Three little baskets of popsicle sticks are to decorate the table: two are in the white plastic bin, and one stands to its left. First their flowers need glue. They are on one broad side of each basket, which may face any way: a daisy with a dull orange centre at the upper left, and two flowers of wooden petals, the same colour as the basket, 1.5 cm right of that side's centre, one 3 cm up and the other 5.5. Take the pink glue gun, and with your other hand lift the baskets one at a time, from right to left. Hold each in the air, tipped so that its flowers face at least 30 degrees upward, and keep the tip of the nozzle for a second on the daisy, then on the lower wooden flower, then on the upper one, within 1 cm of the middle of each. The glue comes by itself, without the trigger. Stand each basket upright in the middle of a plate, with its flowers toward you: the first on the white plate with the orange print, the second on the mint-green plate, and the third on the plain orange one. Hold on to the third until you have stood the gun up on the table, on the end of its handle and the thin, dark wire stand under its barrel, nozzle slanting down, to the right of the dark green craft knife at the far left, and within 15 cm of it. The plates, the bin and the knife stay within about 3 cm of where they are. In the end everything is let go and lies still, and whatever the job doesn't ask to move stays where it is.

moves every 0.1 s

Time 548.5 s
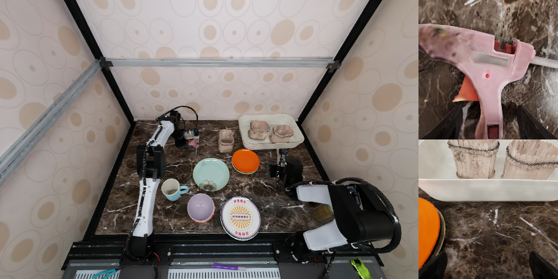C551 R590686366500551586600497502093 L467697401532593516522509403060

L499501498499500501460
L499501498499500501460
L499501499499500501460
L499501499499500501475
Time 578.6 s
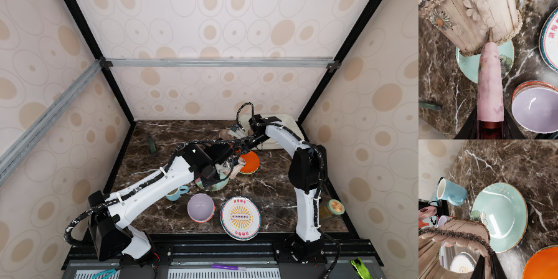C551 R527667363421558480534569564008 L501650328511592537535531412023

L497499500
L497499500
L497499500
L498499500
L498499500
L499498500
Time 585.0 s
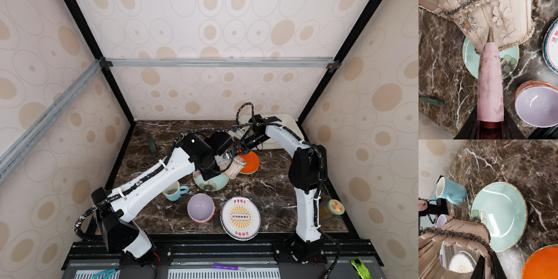C551 R527668363423561479534566567008 L498644333510593536544529415023

R507504459527476483493 L469473527504480489490
R506496439531470480493 L477476526504483490490
R504487425535467480493 L490479515504490492490
R504484424538466482493 L499483507504496494490
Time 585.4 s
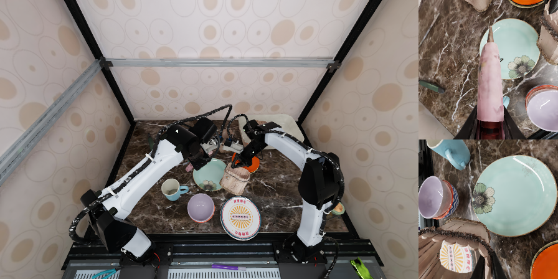C551 R527667342442579478519539590008 L490640340508591540560527425023

R505491424536468484493 L503487501503499496490
R505497427534470486493 L504488500503500497490
R503503437530475490493 L504488500503500497490
R500507446526478494493 L504488501503500497490
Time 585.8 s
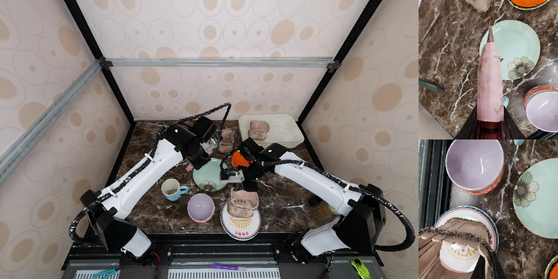C551 R527664315458590486487509599008 L490639340509591540561526426023

R502518468518487496493 L503489501503500497490
R503528484512493497494 L502492500502501498490
R505530497506499497494 L501495499
R505526502504501497494 L501495499
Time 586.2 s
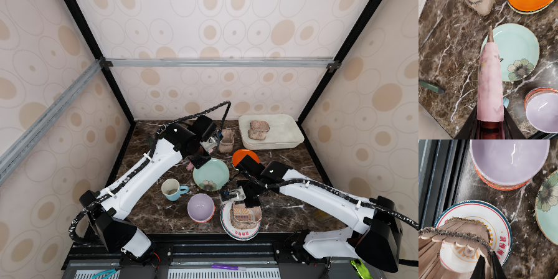C551 R528671306464593490477502597008 L490638341510591541562526426023

R502513505504501499494 L500495499
R500507505503501500494 L500496499
R500505503 L500498499
R502505502
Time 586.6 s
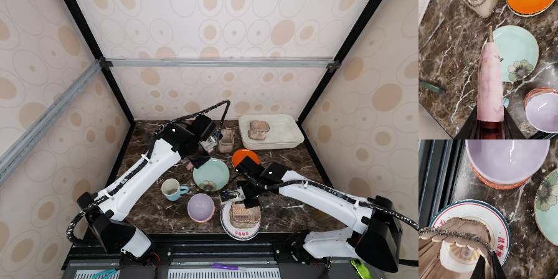C551 R528672307463593492477500597008 L490637341511590542562527426023

R502505501
R503505501
R502505501
R502503501
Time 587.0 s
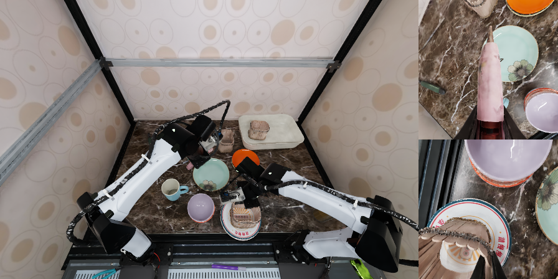C551 R528674307464593492477499597008 L490637341511590542562527426023

hold
hold
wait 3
R497501503
R494503507501500501494
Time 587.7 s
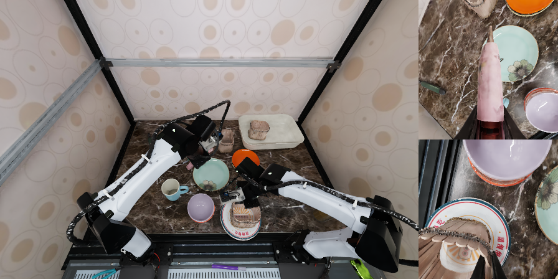C551 R528674308464593493478499597008 L490637341511590542562527426023

R494506506
R496508504
R498509502
R500509501
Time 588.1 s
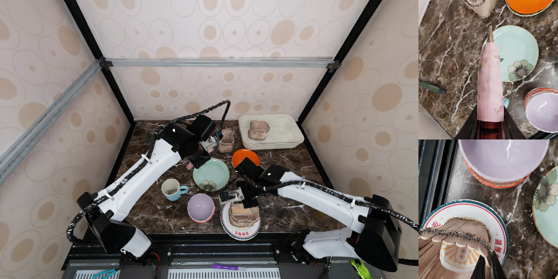C551 R527675309463593494478497597008 L490637341511590542562527426023

R499507501
R499506501
R499505501499500498538
R499504501499500498538
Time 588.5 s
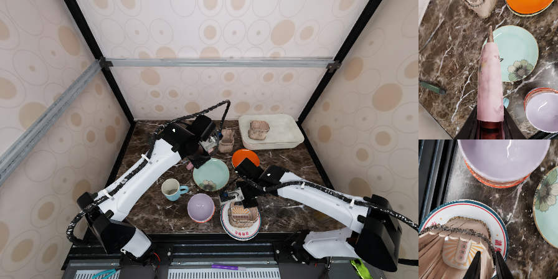C551 R527676309463593494478497597031 L490637341511590542562527426023

R499504500499500498526
R499503501
R499502501
hold
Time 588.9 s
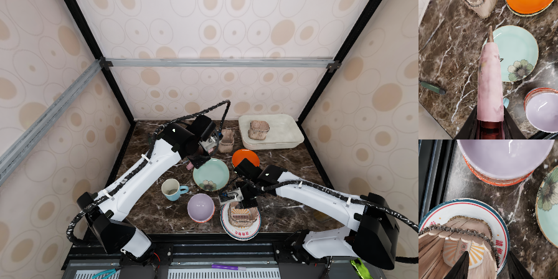C551 R527677309464593493478498597044 L490637341511590542562527426023

R512487494497498497500
R525475486493496494500
R525452499498496499500
R523434513504497505500
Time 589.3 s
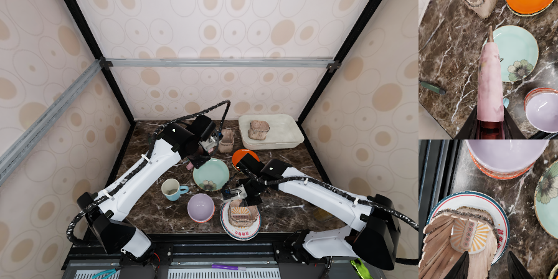C551 R532669310467594493477500597044 L490637341511590542562527426023

R526446537506503508500
R530469552505507507500
R535496561501510504500
R532508565500510504500
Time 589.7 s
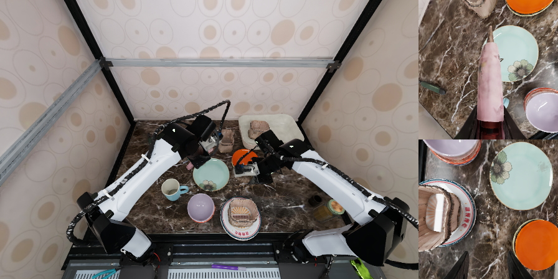C551 R543659330462592504491492599044 L490637341511590542562527426023

R529508568501510505500
R527504571504511507500
R525501574506511507500
R524502575506511507500
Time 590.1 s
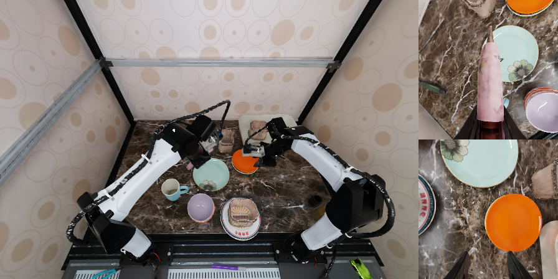C551 R555663354461591512508490599044 L490637341511590542562527426023

R524502575506512507500
R526503575506512507500
R527503573506513506500
R527504572505513506500
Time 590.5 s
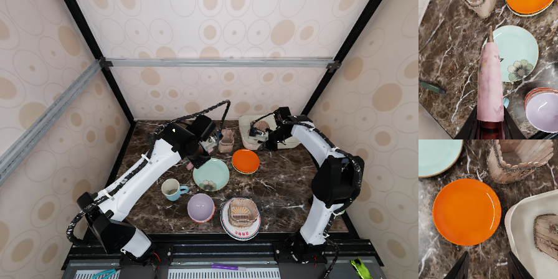C551 R565666379462590523523485596044 L490637341511590542562527426023

R526504570504513506500
R525504568504513505500
R522503559504512505500
R518503550503510505500
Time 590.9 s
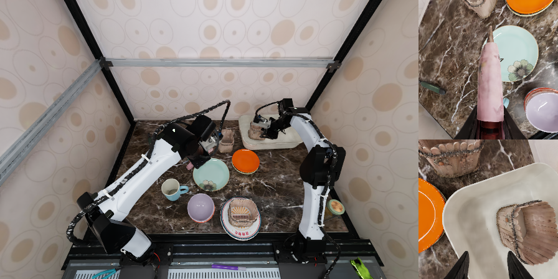C551 R574668400463587533534479592044 L490637341511590542562527426023

R513501537502508504500
R511501529502506504500
R506501513500504503500
R503501503499502503500
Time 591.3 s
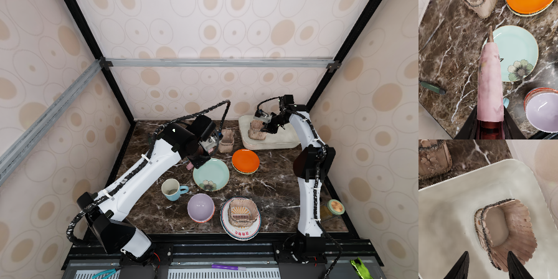C551 R578669412464585540540476588044 L490637341511590542562527426023

R501500498498501503500
R500499498498501502500
hold
hold
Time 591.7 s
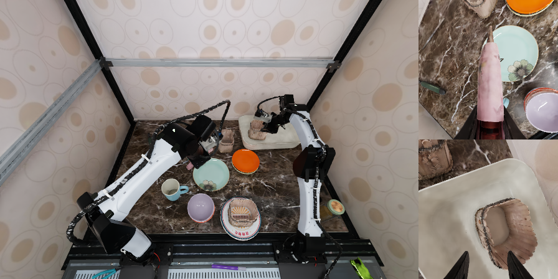C551 R578668412464585539541476588044 L490637341511590542562527426023

hold
hold
hold
hold
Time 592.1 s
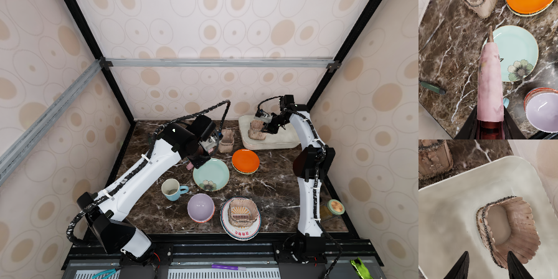C551 R578669412464585538542478588044 L490637341511590542562527426023

R498499501
hold
hold
hold
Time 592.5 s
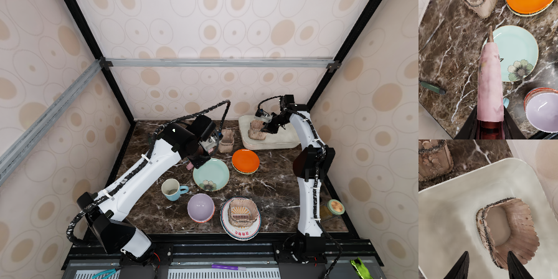C551 R578669412463585539542478588044 L490637341511590542562527426023

hold
R495508507501502501500
R490516514501504501500
R486526517500504501500
R485535517499503500500
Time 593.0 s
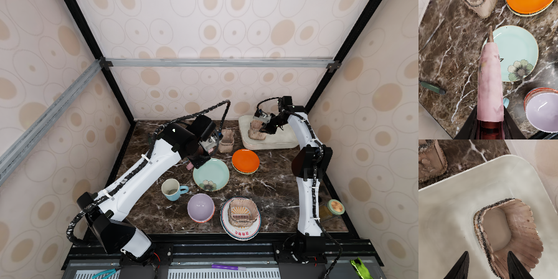C551 R577674414463584539545480587044 L490637341511590542562527426023

R484530515
R487519514
R494505512504501498500
R499498510504501498500
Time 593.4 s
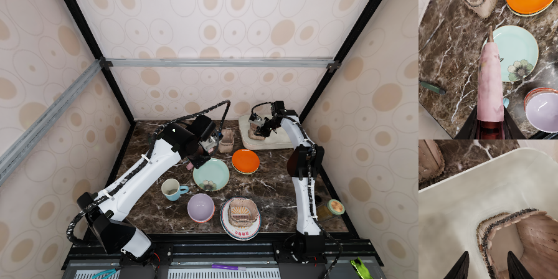C551 R573682416462585537545482587044 L490637341511590542562527426023

R501498507503501498500
R501499505503501498500
R501500503502501498500
R501500503502501497500
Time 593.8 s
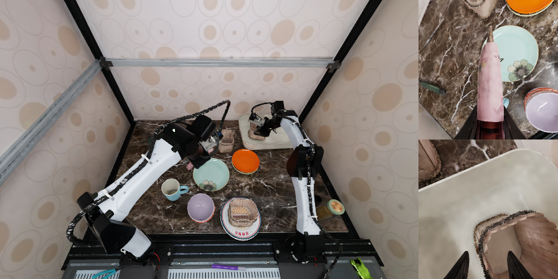C551 R573682417462584538546482587044 L490637341511590542562527426023

R501497502502501497460
R501496502502500498460
R500496500501500499478
R499495500
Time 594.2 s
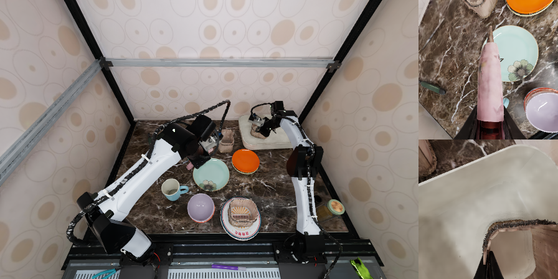C551 R573683418464585539546480586003 L490637341511590542562527426023

R499494500
R499494500
R499485501503500500498
R500476501505500501498
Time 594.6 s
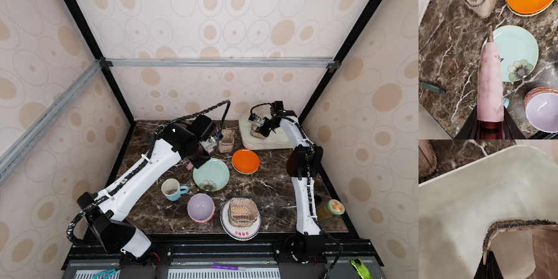C551 R573683418464585539546480587003 L490637341511590542562527426023

R500462500508500501498
R500447500511500502498
R498429501514500504498
R496418502516501506498
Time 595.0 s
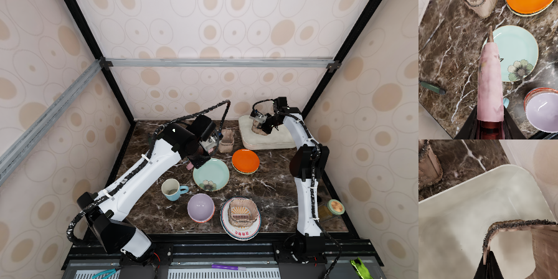C551 R573671417464582544547475585003 L490637341511590542562527426023

R485417489511501512498
R475418477507500518498
R459433456495499524498
R447453439485498528498
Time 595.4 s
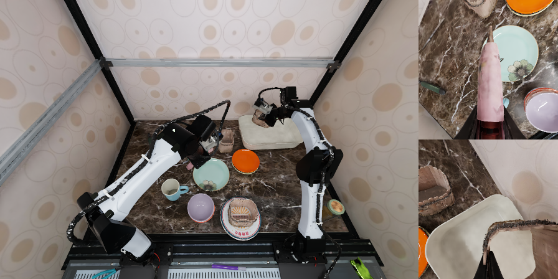C551 R567649410455574550552476582003 L490637341511590542562527426023

R439471429475497530498
R437482425468498530498
R436487429463499529498
R436489430459500528498
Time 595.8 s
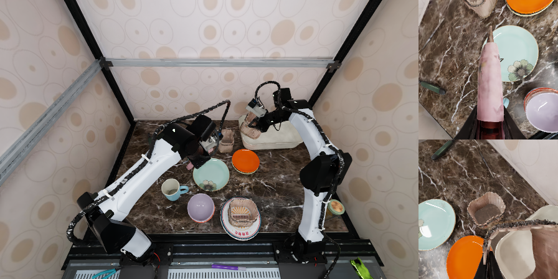C551 R548644389436571529553513584003 L490637341511590542562527426023

R436497436456500525498
R437504440453500522498
R443511452455500517498 L510500503501497499490
R449520462457500513498 L520501505501495498490
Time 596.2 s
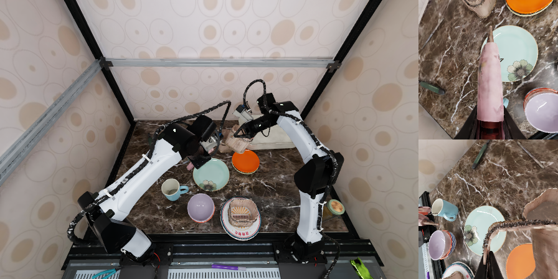C551 R530644374425565506547548574003 L491637341511590542562527426023

R460527476464500509498 L519500505501495498490
R469526484471500506498 L510496506502495498490
R482514490481500505498 L500492506503495498490
R490503495488500505498 L497489505504496498490
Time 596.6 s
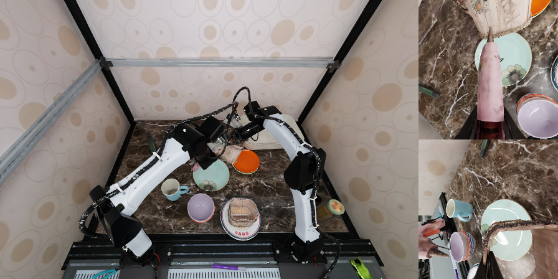C551 R519653367423562488546569556003 L496639341511591540563524426023

R495497496492500506498 L497490505504497499490
R496498497494499505498 L497491505504497499490
R496501497494499505498 L497492504503498499490
R497501497495499505498 L498494503
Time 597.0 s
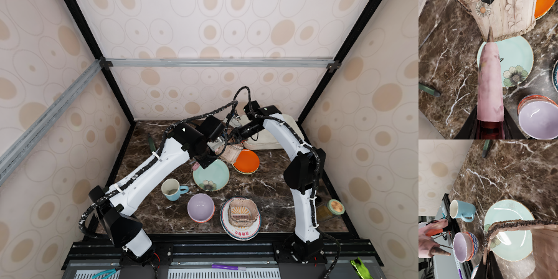C551 R519652367421560487545571555003 L496638341511590541564525428023

R497501498495499504498 L499495502
R498502499496499502498 L500496500
R499502499 L500497500
L500498500
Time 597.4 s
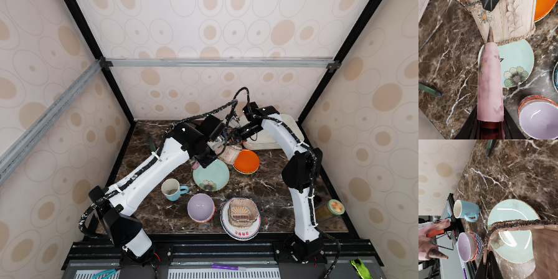C551 R517653366420558483543574552003 L496638342511590542565526428023

R501498499
R500498499
hold
hold
R501498501
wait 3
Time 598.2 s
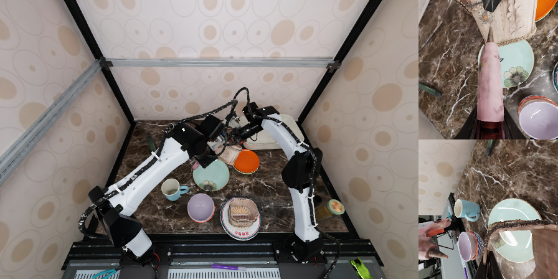C551 R517653366420557483543574551003 L496638341511590542565526428023

hold
hold
hold
hold
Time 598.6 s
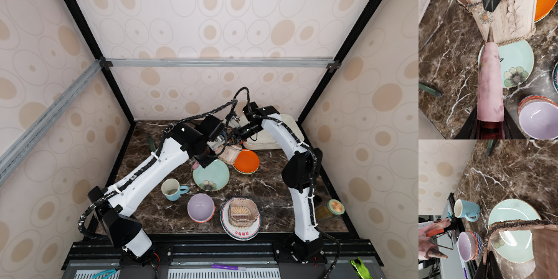C551 R517652366420557483542574552003 L496637341511590542565526428023

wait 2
L503507510501501499490
L506513519502501498490
L504521522501501499490
L502531520498500502490
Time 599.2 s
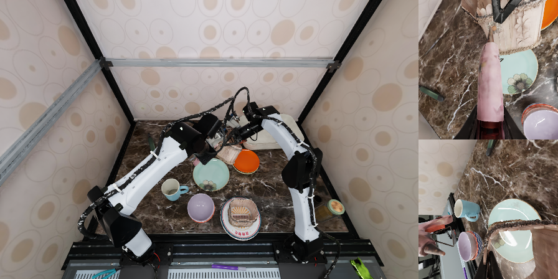C551 R517652366420557483542574552003 L496637346513588546566527430023

L503532514496501503490
L506530510496501503490
L507526507496502503490
L506524506496502503490
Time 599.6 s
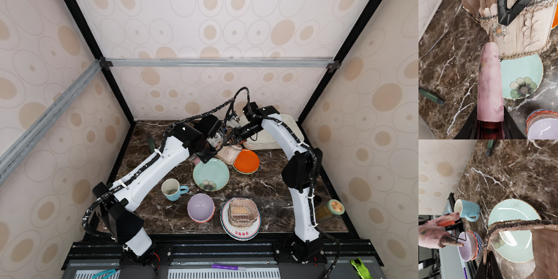C551 R517652366420557483542574552003 L497640349513587547566527430023

L506524505495501503490
L505524504495501503490
L504523503495501503490
L503519502496501502490
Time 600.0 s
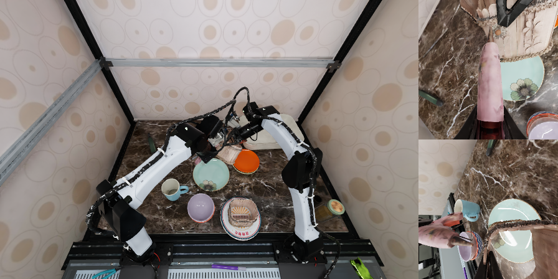C551 R517652366420557483542574552003 L497642350513588546566527430023

L503518501496501502490
L502519501496501502490
L502519500495501503490
L501518500495501503490
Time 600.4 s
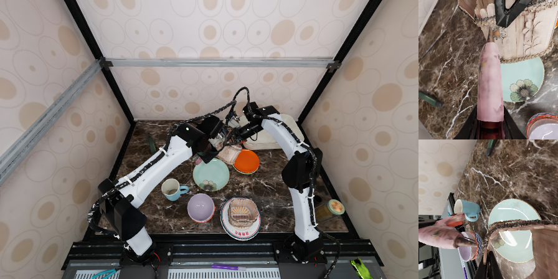C551 R517652366420558483542574552003 L498644351512588545565527429023

L500514499496501502490
L499507498
L498502498
R499498499
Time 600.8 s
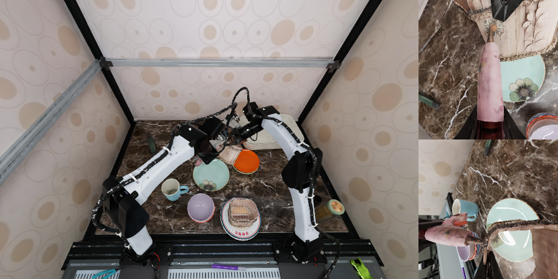C551 R518653366421559484544573552003 L498647351512590543565526428023

R499498499
R499498499
R499498499
R499498499
R499498499
R499498499
R499498499
R499498499
R499498499
R499498499
R499498499
R499498499
R499498499
R499498499
R499499499
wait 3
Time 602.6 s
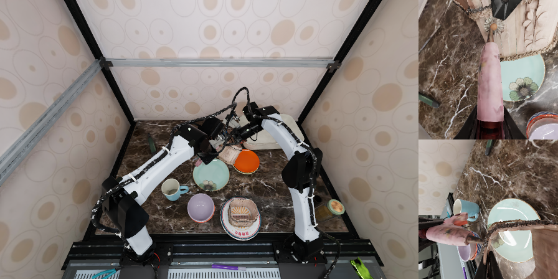C551 R518653366420558483543574552003 L498647350512590542565526428023

hold
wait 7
L497494496501499500490
L492489491501498500490
L494489486502497499490
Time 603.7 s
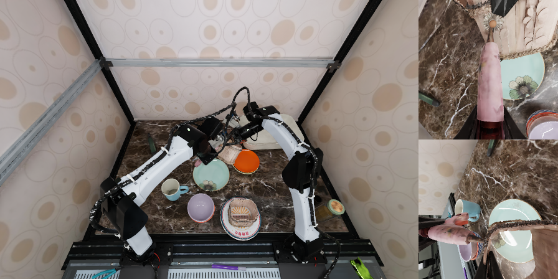C551 R517651366419557483541574552003 L497646349511590542565526428023

R500503501 L497489484503496498490
R501507502 L507498478503497498490
R502509503 L516505471503498499490
R502509503 L520511474502500499490
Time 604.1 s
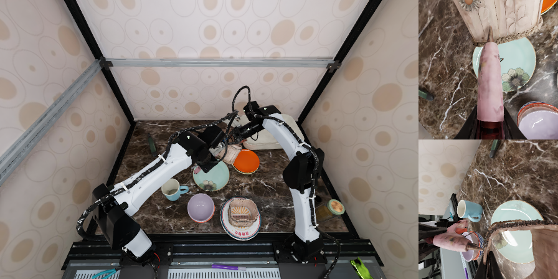C551 R517650366419556483541575553003 L497647342510591541565525428023

R501509503 L519510482503500499490
R501509502 L513503497504498498490
R501509502 L509497505505497497490
R502508503 L507494510505497497490
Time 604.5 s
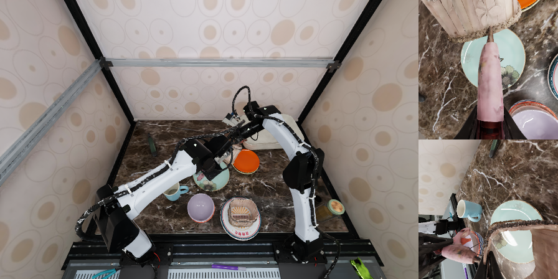C551 R517650366419556484541574553003 L501652336511591539563524426023

R501508502 L507496510505497498490
R501507502 L506497509504497498490
R500506501 L506498509504498499490
R500505501 L506500509504498499490
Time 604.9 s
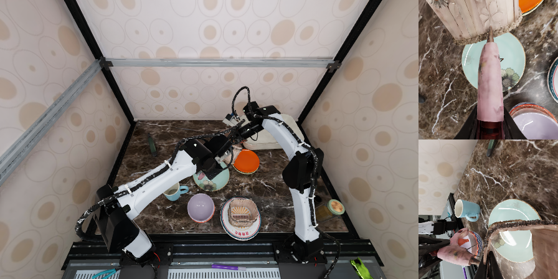C551 R518652366420558484542574553003 L502652337511591540564524427023

R500502501 L506501509503498499490
L506501509503498500490
L505501508503498500490
R500498500 L505501507502498500490
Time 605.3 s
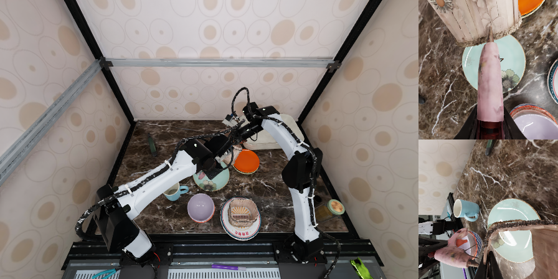C551 R518653366420558483543574552003 L502651337512591541564524427023

R500497500 L505501508503498500490
R500498499 L505501507502498500490
L504500507
L504499504
